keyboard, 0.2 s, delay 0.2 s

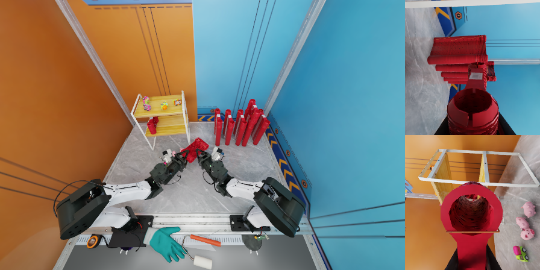R -29 595 373, -56 1 83, 6 100 3, 21. L -89 598 360, 58 2 81, 1 -100 2, 40. Camera 794, 0 77 64, 100 0 0

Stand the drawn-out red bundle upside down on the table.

R> s1 x21 L> z30
